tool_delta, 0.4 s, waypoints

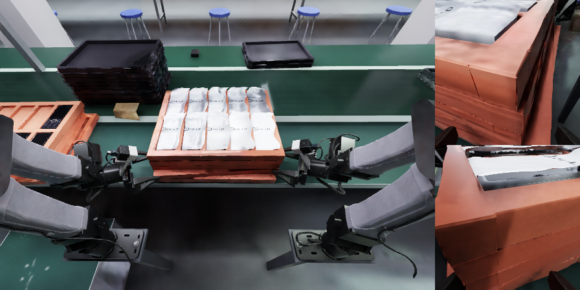R 197 509 321, -90 25 36, 36 -4 93, 81. L -220 505 304, 89 25 37, 37 4 -93, 89. Camera 561, -1 79 61, 100 1 0

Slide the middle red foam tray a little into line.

R503501509505500499499 L501501508495501501501
